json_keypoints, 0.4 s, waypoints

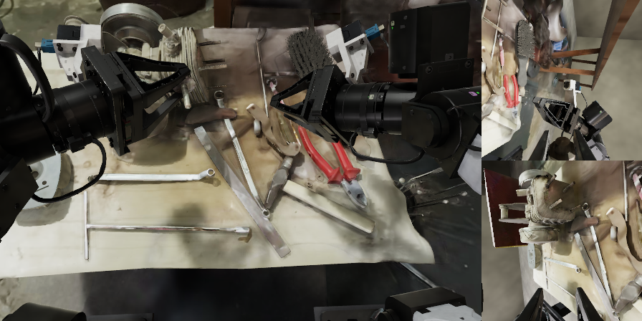R 293 -78 176, 42 71 -56, -1 -62 -79, 35. L 273 59 262, 55 -80 -24, 12 -21 97, 26. Camera 22 2 569, 43 -3 -90, -4 -100 2
{"right": {"points": [242.2, -163.8, 243.8, 293.1, -61.5, 198.0, 292.8, -95.3, 154.9]}, "left": {"points": [207.0, 154.8, 290.8, 275.2, 53.7, 283.8, 269.8, 63.5, 239.5]}}

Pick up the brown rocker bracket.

{"right": {"points": [278.4, -123.6, 227.5, 305.5, -58.5, 126.5, 313.4, -110.6, 110.1]}, "left": {"points": [192.2, 208.9, 264.9, 283.3, 168.5, 197.4, 274.5, 178.5, 182.5]}}
